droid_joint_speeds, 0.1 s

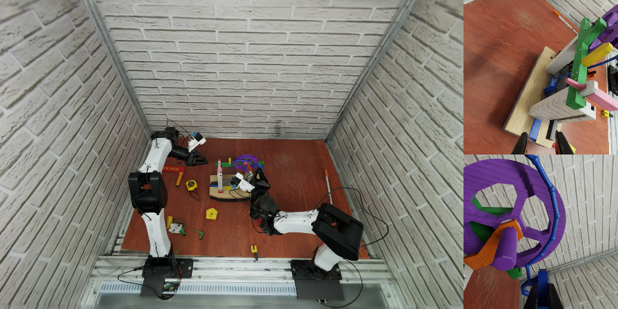R joints 57 96 39 71 63 -87, 333 -67 246, 99 -10 10, -12 -26 96, 9. L joints 2 119 109 -78 58 55, 413 177 205, 5 -84 -53, -82 -34 46, 25. Camera -107 56 915, 62 -1 -79, 1 -100 2

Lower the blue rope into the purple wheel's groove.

[-0.02, -0.07, -0.02, -0.24, 0.02, 0.37, 1.00, 0.00, 0.00, 0.00, 0.00, 0.00, 0.00, 0.73]
